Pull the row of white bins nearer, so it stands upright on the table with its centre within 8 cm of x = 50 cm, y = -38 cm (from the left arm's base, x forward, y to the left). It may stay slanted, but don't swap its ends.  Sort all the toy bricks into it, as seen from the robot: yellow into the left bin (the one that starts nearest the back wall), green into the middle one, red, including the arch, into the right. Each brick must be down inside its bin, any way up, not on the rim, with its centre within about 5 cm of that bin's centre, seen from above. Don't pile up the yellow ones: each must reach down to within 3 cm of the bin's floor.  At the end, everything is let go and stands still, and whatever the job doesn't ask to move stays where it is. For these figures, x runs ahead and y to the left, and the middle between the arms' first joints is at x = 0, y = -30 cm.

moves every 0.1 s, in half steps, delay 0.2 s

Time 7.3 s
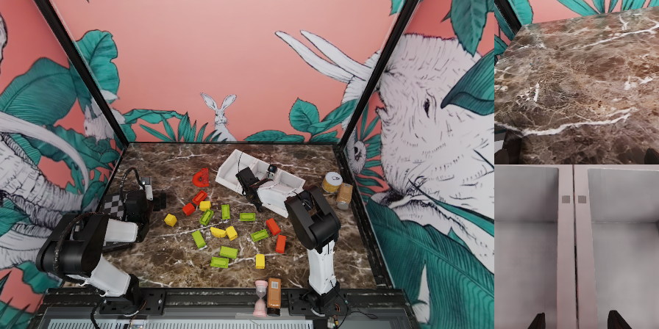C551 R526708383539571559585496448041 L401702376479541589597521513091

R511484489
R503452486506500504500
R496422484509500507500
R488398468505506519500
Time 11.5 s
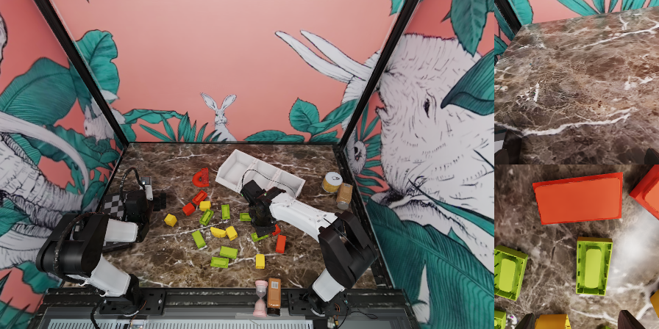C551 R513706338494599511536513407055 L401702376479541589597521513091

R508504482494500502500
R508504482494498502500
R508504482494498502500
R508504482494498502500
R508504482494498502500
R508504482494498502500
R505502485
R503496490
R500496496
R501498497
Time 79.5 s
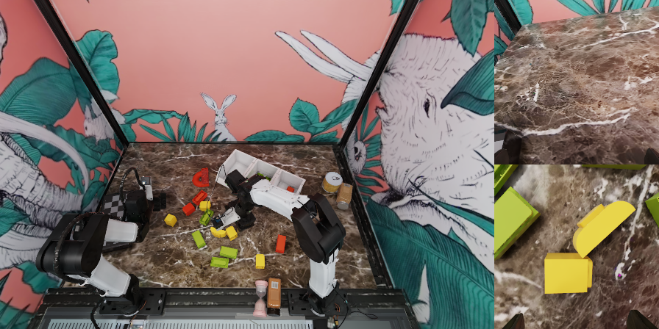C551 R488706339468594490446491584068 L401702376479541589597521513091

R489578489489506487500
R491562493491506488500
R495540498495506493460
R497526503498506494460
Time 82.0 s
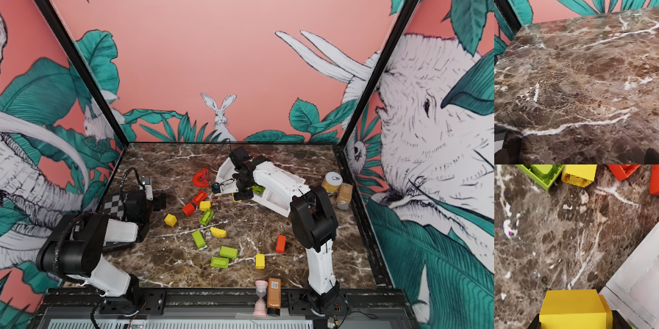C551 R490695371467593518482475595042 L401702376479541589597521513091

R524486607513544501490
R522486607514544503490
R522486612515544505490
R522488612515544505490
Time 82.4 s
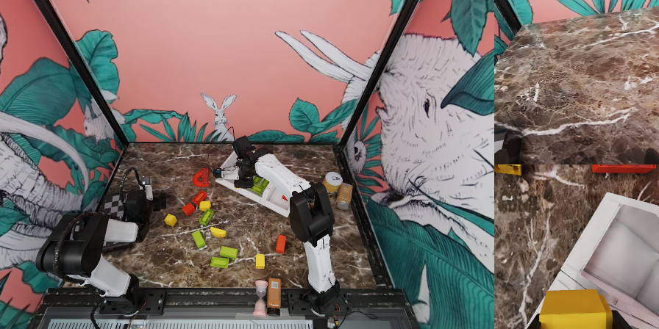C551 R491691383469591528497470595042 L401702376479541589597521513091

R521490616516544507490
R518500618514544508490
R517510616514542508490
R514516615512542508490
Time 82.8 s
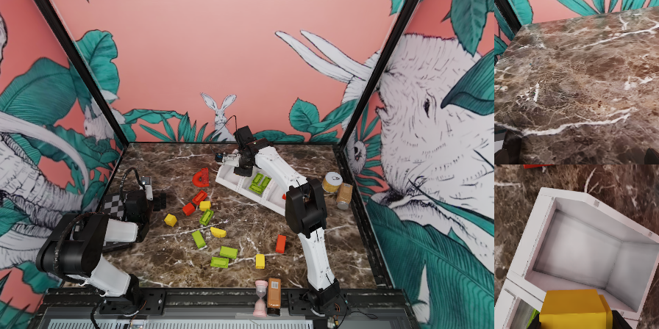C551 R492688397471588539514464592042 L401702376479541589597521513091

R515518589508534505490
R509534574508532505490
R506548560506532504490
R500554562506530504490
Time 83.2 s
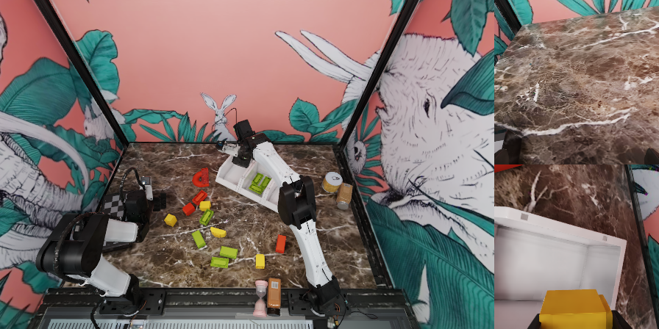C551 R492690411473584547529461587042 L401702376479541589597521513091

R497552563508528505490
R500536556510524505490
R498524546510522505490
R498514544513520506490
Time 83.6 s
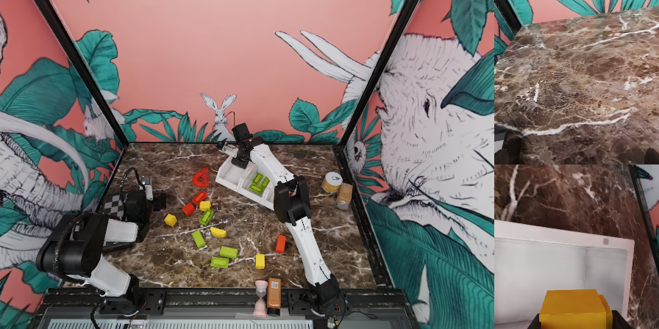C551 R491700416478585548538463585042 L401702376479541589597521513091

R495514543513518506490
R495518536512518504490
R493526533510516505490
R492530529508516503490
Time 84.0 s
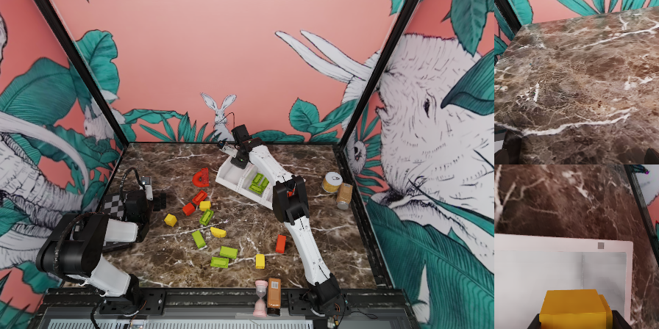C551 R491700419478583551543462582042 L401702376479541589597521513091

R491534527508514503490
R494536524507514502490
R496530523506512500490
R500524522506512500490
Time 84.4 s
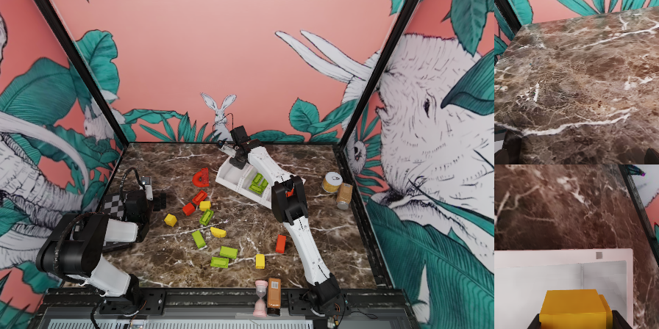C551 R489701420478582552546461580042 L401702376479541589597521513091

R500520523506510500490
R502516523506510500490
R502516523506508500490
R502514523506508500490
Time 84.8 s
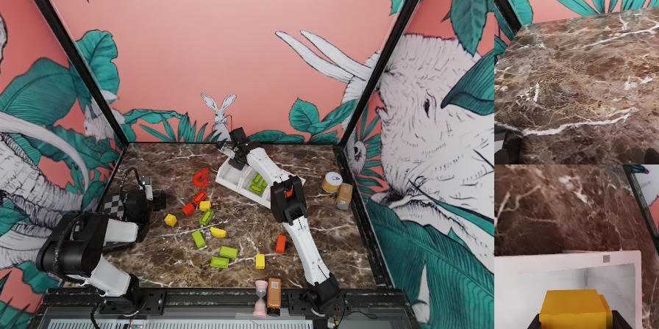C551 R489703420479583552547462580042 L401702376479541589597521513091

R500514523506508500490
R502514523506508500490
R502512523506508500490
R502510523507508502490
R502510523507510502490
R503510525508510499490
R503510525508510499490
R502510523508508499490
R502510523507508502490
R502510523507508502490
R502510523506508500490
R502510523506508500490
R502510523506508500490
R504510522506508500490
R504510522506508500490
R504510522506508500490
R504510522506508500490
R504510522506508500490
R503508520506508500490
R502502516506506500490
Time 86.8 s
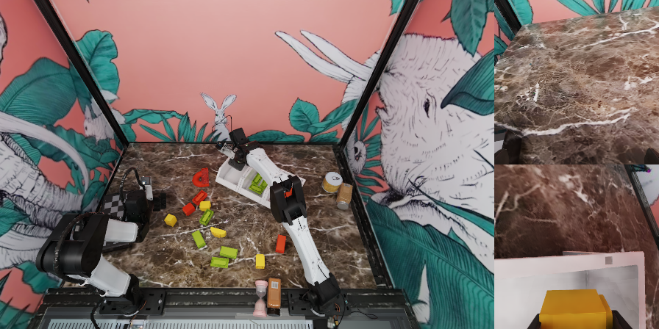C551 R489704420479583552547462579042 L401702376479541589597521513091

R501494513505504502490
R500490511505504502490
R499492509
R500492506
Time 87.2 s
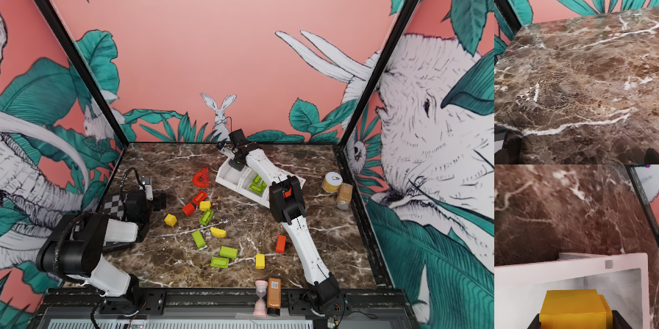C551 R489706421481582554549461578042 L401702376479541589597521513091

R500494506
R500494506
R500494504
R500494504
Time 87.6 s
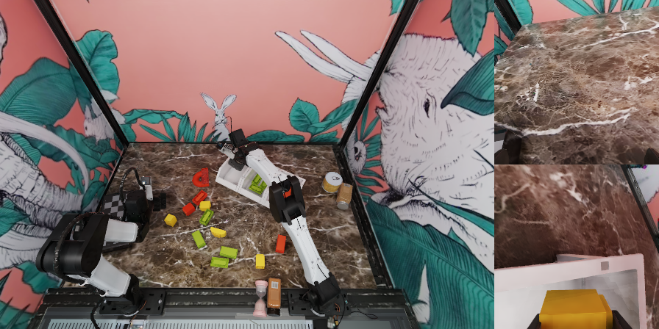C551 R489706422481582554550460577042 L401702376479541589597521513091

R494512500499500498490 L500470506508500499500
R488528496497498497490 L501440513515500501500
R487530494 L501436513517500500500
R487540488494498496490 L503426507505500496500
R486540486493498494490 L501432497489500494500
R489538487494498496490 L503452490471502492500
R491538488494498496490 L504484483457502489500
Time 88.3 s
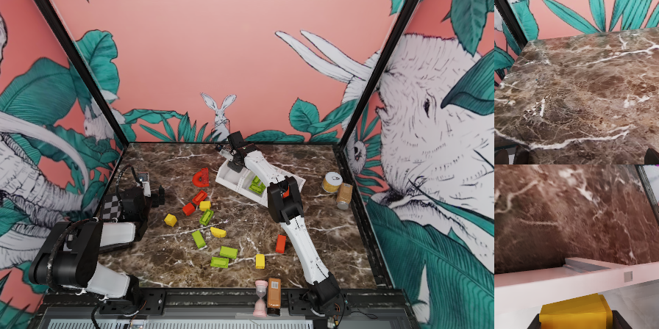C551 R488710421481583553549461578042 L401693378479536591597520515091

R495524491495498498518 L503536475439502487500
R498512494497500497518 L502566467430500486500
R500478500503500501516 L503558464437500486500
R504446505508502503500 L504546466446500487500
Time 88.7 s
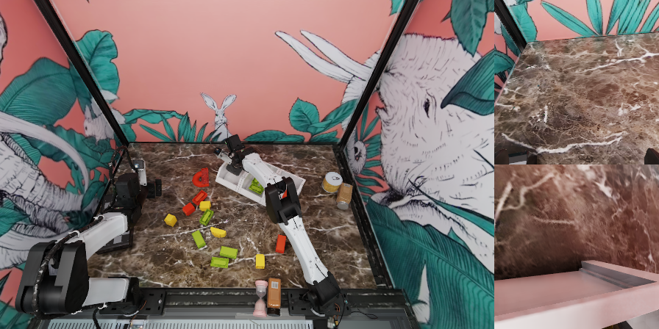C551 R486714420482584551547462580050 L402684379481548586598518512091

R505416507511502506500 L503534469450500487500
R505408509514502508500 L502526471462500489500
R514386514516504509500 L503514473456500487500
R519368516519504510500 L504506471451500485500
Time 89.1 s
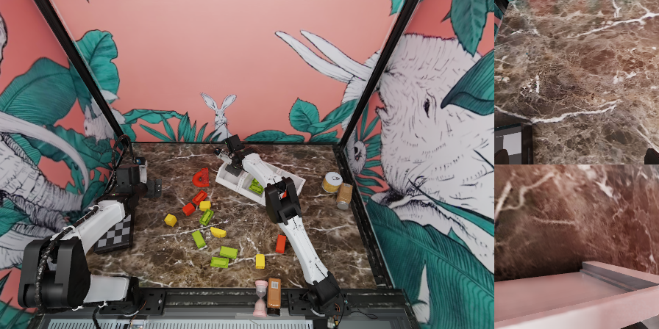C551 R486714420482584551547462579058 L402687377484567573599515507091

R508368488517504511500 L506500470447498484500
R500374461513506510500 L507502463447498484500
R499396453507506508500 L506514455450500487500
R487424445501508508500 L507520450452500486500
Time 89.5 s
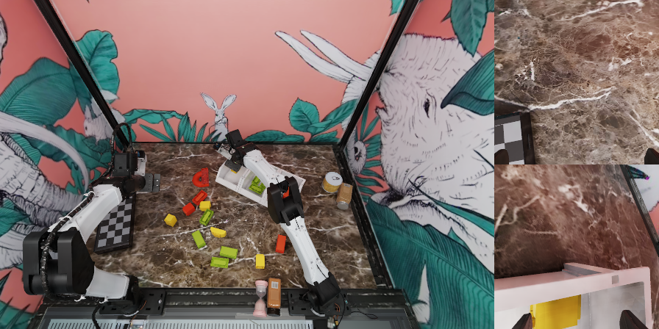C551 R487704420480581555549460577058 L403684377489579560599511505091

R473458429494508507500 L507518450454498488500
R470486411484510504500 L509512456454498488500
R481486428486508503500 L505510464464498490500
R485478429487512505500 L505514462467498491500
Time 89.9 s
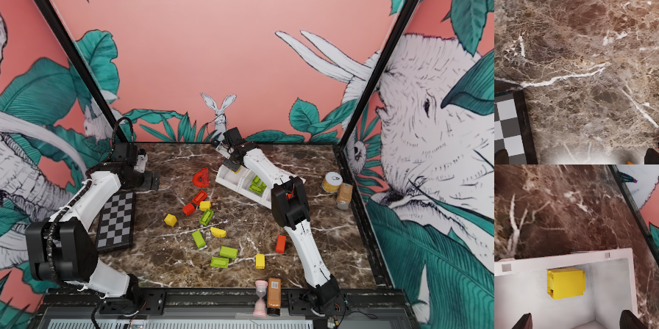C551 R484696412480581555552462576058 L404684374493590544600507502091

R490472424487514505500 L504518460467498491500
R487474411482516505500 L503516464467498491500
R487470428486514503500 L502512471474498493500
R483476423484514504500 L501510474481498495500
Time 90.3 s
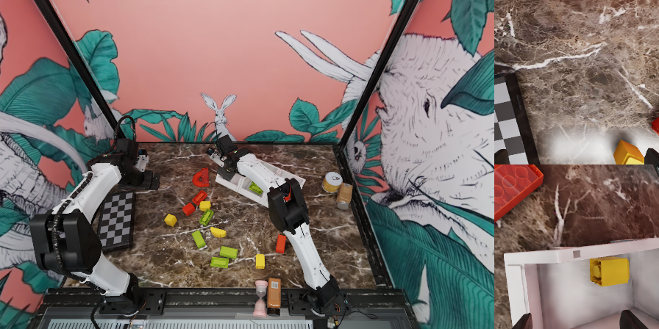C551 R479699400481586547557470577058 L405684371496595531600503501091

R488484419481516501500 L501508476485498495500
R488488408478518500500 L499506481488498496500
R495484425483514500500 L499504485490498497500
R493484421483516500500 L498504488492498497500
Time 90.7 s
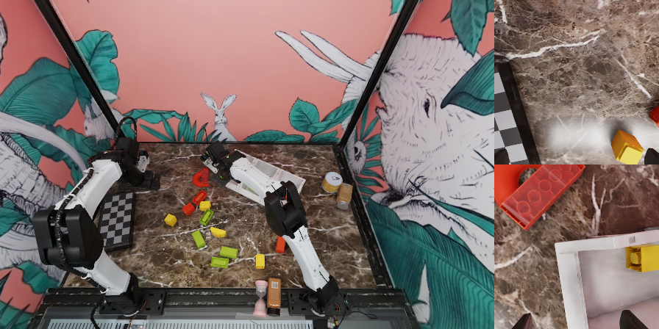C551 R474700391482589541560477576058 L405685369497596526600502501091

R492482419481518501500 L498504490492498497500
R488484408478520500500 L498504490492498497500
R491482422482514498500 L498504490492498497500
R490478418483514500500 L498504490492498497500
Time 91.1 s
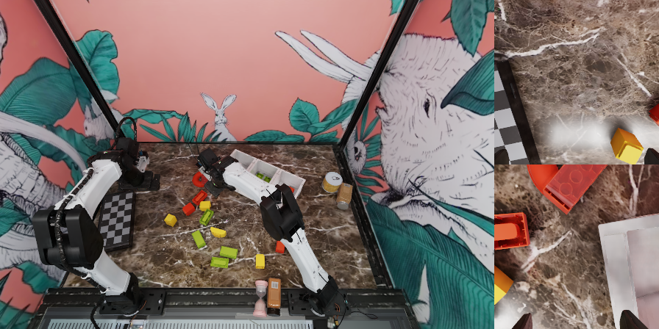C551 R470703380485593534565483574058 L405685369498597526600502501091

R490476418481516501500 L498504490492498497500
R484474410479520502500 L498504490493498498500
R488472423484516502500 L498504490493498498500
R484470420484516502500 L498504490493498498500
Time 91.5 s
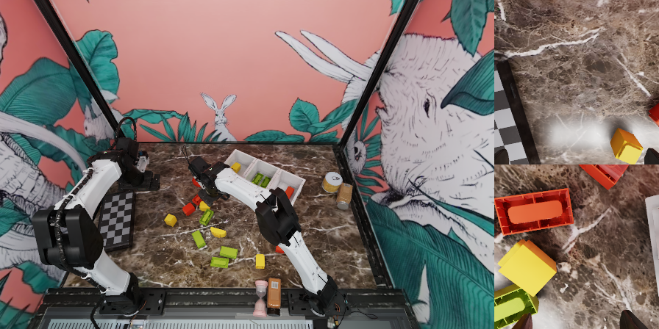C551 R466704369489596527570488571058 L405685369498597526600502501091

R484472420482516503500 L499504492493498498500
R481472411481518501500 L499504492493498498500
R486474426484514502500 L500502494495498498500
R485482422483514500500 L499502492
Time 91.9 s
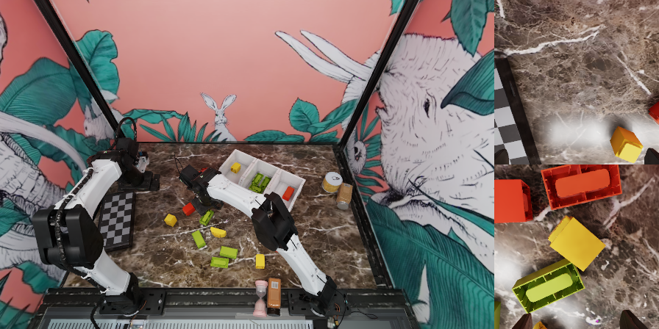C551 R462704358490597520575493566058 L405685369498597525600502501091

R489490423482516498500 L499502492
R490490424481516496500 L499502492
R489492427483514496500 L499502492
R497494448486510497500 L499502492
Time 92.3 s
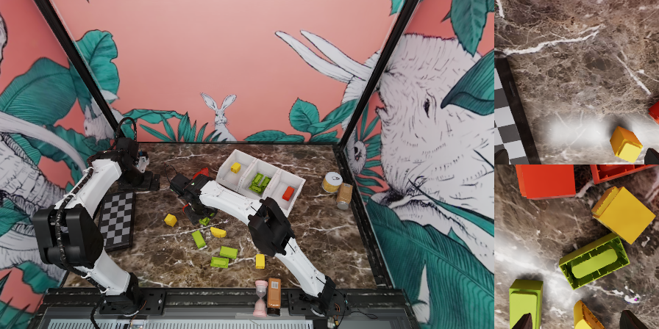C551 R457703345491599514579499561058 L405685369498597524600501501091

R505508457486510492500 L499502492
R512516463488508492500 L500502494
R509518462488508492500
R507518463490504491500
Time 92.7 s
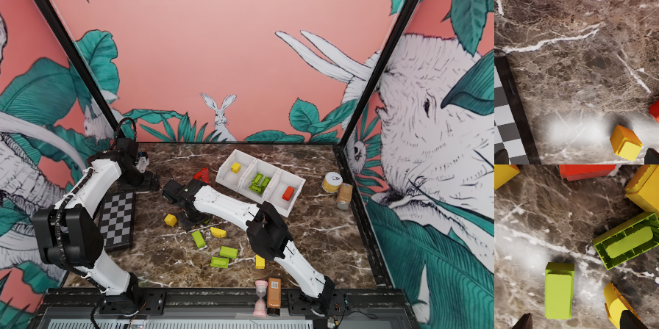C551 R454702340490599510581502558058 L405685368499597524600501502091

R510520464490504491500
R513522467489504489500
R514520469489504489500
R514522469489504489500
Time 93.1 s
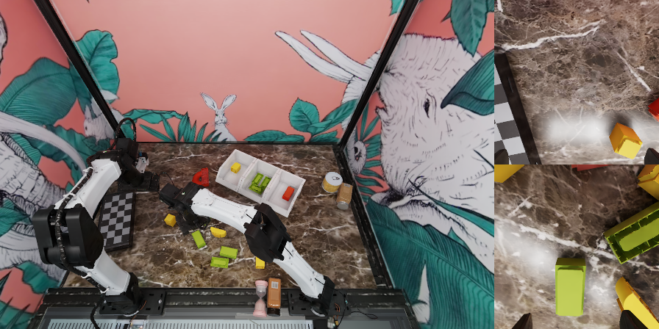C551 R452703336490599509583503556058 L405685368499597523600501502091

R514520471490502491500
R516514475492500490500
R518512480493500492500
R520510484495500491500
